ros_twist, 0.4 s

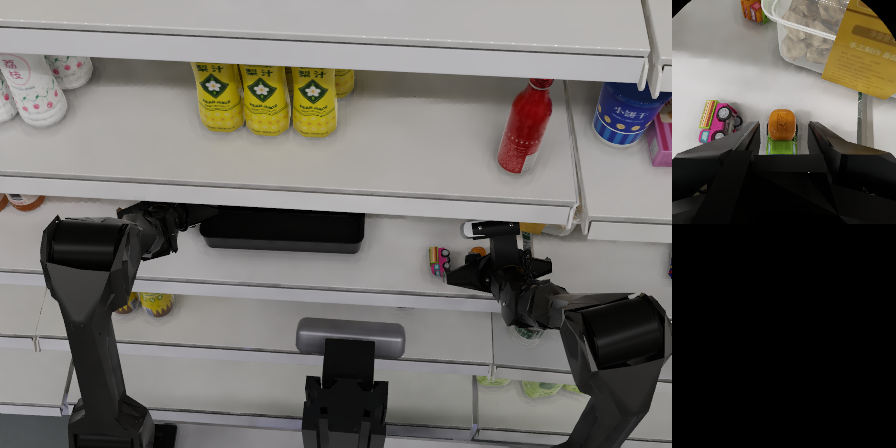R 343 -205 61, 66 13 -74, 19 -98 0, 37. L 425 307 34, 68 8 -73, -11 99 0, 36. Camera -255 -9 1248, 48 3 -88, 7 -100 0

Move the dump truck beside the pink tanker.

right_twist: {linear: {x: 0.000, y: 0.000, z: 0.000}, angular: {x: 0.00, y: 0.00, z: 0.00}}
right_gripper: {position: 0.035}
left_twist: {linear: {x: -0.041, y: -0.019, z: 0.084}, angular: {x: 0.00, y: -0.13, z: -0.04}}
left_gripper: {position: 0.035}
